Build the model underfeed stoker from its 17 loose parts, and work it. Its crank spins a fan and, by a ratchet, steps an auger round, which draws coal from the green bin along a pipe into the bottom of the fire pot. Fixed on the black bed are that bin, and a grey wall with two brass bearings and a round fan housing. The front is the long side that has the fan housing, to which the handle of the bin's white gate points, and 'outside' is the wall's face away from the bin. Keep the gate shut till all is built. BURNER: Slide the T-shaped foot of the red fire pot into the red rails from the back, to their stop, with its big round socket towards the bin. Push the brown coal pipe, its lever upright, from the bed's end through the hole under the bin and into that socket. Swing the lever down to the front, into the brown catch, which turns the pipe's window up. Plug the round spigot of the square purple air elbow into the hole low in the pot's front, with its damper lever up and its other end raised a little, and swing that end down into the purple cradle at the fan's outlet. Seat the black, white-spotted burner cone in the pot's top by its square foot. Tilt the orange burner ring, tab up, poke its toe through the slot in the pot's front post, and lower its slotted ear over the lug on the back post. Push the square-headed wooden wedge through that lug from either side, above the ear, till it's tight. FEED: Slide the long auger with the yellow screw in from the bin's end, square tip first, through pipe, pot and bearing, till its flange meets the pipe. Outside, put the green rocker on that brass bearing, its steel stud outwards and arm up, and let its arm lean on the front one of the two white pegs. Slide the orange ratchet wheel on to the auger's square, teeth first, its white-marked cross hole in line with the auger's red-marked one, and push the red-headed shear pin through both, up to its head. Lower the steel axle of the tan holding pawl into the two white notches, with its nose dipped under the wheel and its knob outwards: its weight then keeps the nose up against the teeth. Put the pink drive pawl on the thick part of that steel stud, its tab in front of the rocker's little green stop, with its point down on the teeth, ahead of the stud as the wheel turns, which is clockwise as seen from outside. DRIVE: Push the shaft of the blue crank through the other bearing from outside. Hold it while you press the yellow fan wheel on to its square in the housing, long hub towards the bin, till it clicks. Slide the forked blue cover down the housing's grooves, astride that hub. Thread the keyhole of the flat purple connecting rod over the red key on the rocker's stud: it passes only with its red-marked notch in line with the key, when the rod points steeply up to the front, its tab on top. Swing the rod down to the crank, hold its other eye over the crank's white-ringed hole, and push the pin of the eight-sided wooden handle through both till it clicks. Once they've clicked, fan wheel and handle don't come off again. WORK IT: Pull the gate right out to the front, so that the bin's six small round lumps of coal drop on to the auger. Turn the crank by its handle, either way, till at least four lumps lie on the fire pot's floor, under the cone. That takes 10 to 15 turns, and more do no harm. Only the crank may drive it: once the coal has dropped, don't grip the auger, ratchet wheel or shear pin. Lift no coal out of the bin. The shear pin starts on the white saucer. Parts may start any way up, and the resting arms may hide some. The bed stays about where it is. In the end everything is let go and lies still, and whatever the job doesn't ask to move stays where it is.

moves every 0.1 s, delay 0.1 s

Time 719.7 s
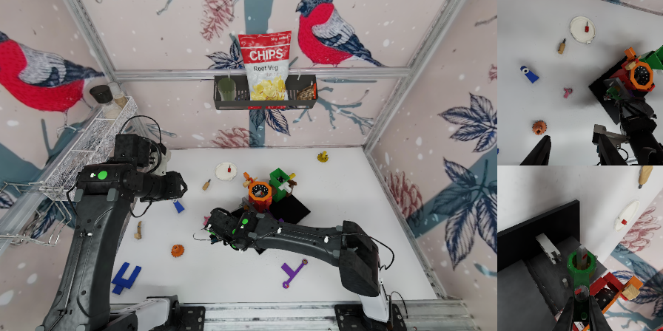C550 R493671341503565576452434558015 L449627336522585548597474500045

R502501501
R502500501
R502500501
R502500501
R502500501
R502500501
R502501501
R502501501
R501500501
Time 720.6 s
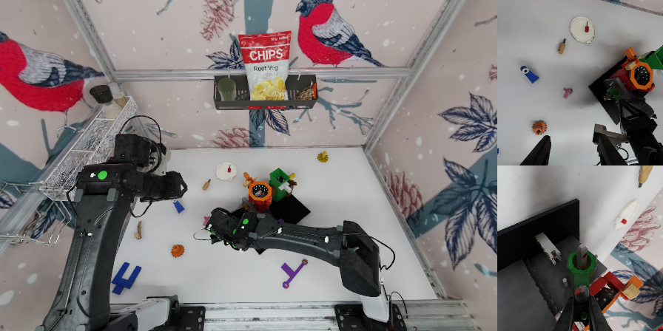C550 R494671341503565576452434558015 L449627336522585548597474500045

hold
hold
R502501501502500501490
R504501502504500502490
R506502502508500505490
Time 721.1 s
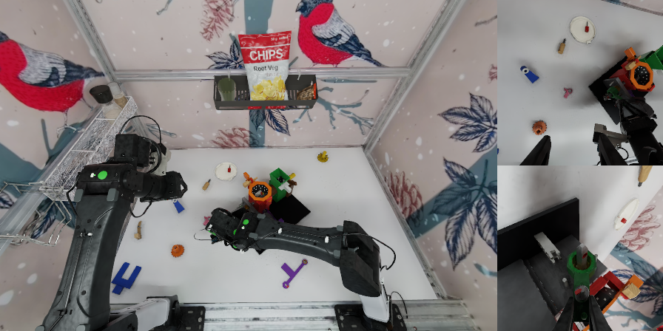C550 R494671341502564577453433557015 L449627336522585548597474500045

R508503503510500507490
R509504503513501508490
R507504503514501509490
R505502503511501505490
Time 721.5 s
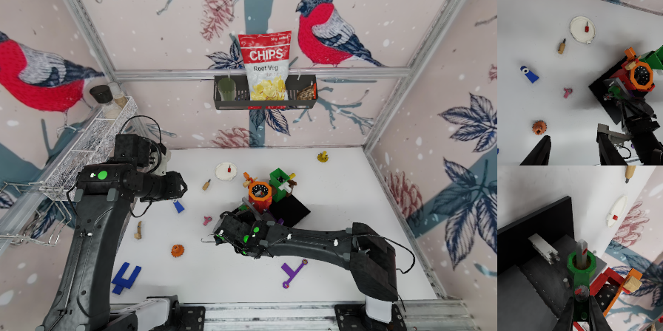C550 R496672342495556582460423550015 L449627336522585548597474500045

R506503503512502505490
R507504503514502506490
R507503503512503505490
R507503504511503504490
